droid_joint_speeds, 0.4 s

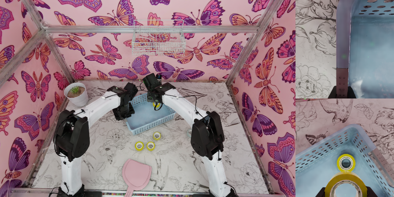R joints 34 129 116 -47 21 33, 495 -46 134, 59 -3 -81, -8 -100 -2, 46. L joints -27 119 98 -63 -10 -53, 391 135 80, 17 9 -98, 45 -89 0, 12. Camera -52 -13 815, 62 2 -79, 2 -100 -1

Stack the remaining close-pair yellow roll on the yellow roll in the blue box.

[0.00, -0.01, -0.01, 0.00, 0.00, 0.01, 0.67, 0.00, 0.00, 0.00, 0.00, 0.00, 0.00, 1.00]
